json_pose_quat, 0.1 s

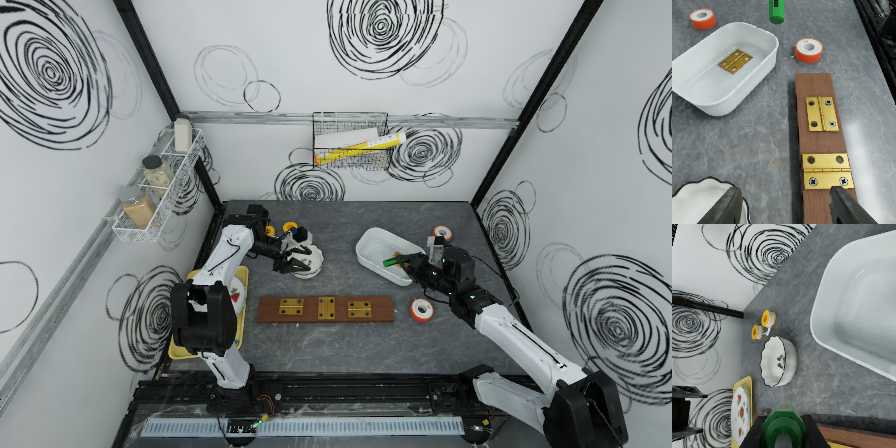R 320 -134 206, 70 59 -40, -3 -54 -84, 21. L 316 144 211, 0 -84 -54, -100 -1 1, 53. Camera -122 74 900, 64 -2 -77, 0 -100 2
{"right": {"position": [0.320, -0.134, 0.206], "rotation": [0.440, -0.814, 0.193, -0.327], "gripper": 0.021}, "left": {"position": [0.316, 0.144, 0.211], "rotation": [0.338, 0.625, -0.617, 0.336], "gripper": 0.053}}

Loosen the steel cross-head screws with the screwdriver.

{"right": {"position": [0.335, -0.110, 0.222], "rotation": [0.546, -0.748, 0.229, -0.301], "gripper": 0.000}, "left": {"position": [0.334, 0.109, 0.225], "rotation": [0.417, 0.574, -0.572, 0.411], "gripper": 0.054}}
